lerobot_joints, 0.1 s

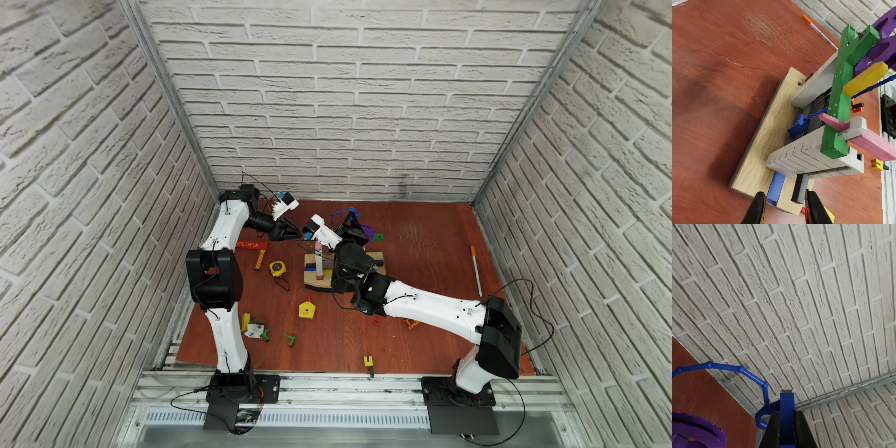R joints 63 97 77 27 69 -75, 342 14 373, 99 -10 3, -7 -37 93, 9. L joints 2 119 109 -78 58 55, 413 177 205, 5 -84 -53, -82 -34 46, 25. Camera -107 56 915, 62 -1 -79, 1 -100 2
{"right_j1.pos": 63.1, "right_j2.pos": 97.0, "right_j3.pos": 77.5, "right_j4.pos": 26.9, "right_j5.pos": 68.6, "right_j6.pos": -75.1, "right_grip.pos": 10, "left_j1.pos": 2.3, "left_j2.pos": 119.1, "left_j3.pos": 109.3, "left_j4.pos": -77.7, "left_j5.pos": 57.7, "left_j6.pos": 54.7, "left_grip.pos": 27}

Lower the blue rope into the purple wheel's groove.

{"right_j1.pos": 62.5, "right_j2.pos": 96.1, "right_j3.pos": 77.2, "right_j4.pos": 24.7, "right_j5.pos": 66.8, "right_j6.pos": -73.7, "right_grip.pos": 0, "left_j1.pos": 2.3, "left_j2.pos": 119.1, "left_j3.pos": 109.3, "left_j4.pos": -77.7, "left_j5.pos": 57.7, "left_j6.pos": 54.7, "left_grip.pos": 27}
